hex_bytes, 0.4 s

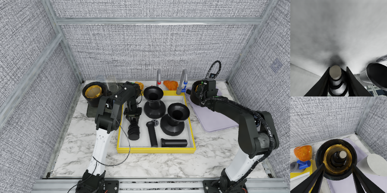R 372 697 636, 32 50 81, 93 -2 -36, 64. L -68 838 491, 9 93 -36, 99 -12 -6, 36. Camera 862, 0 77 64, 100 0 0

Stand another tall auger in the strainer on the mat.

7FB8057F98008008004F475F8186D68157B67F4FFF
